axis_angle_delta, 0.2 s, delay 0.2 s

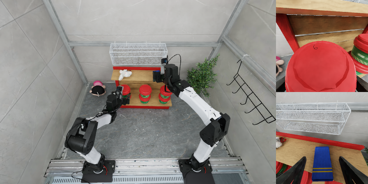R 502 -92 348, 91 19 -36, 20 -98 -2, 81. L 454 158 188, 91 -36 -18, -37 -93 0, 94. Camera -118 64 879, 64 -1 -77, -1 -100 0

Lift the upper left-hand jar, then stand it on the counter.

right position: -0.5 0.0 -2.9; rotation: -0.45 0.89 0.08 5.6; gripper: 8.0
left position: 0.0 0.0 0.0; gripper: 9.4
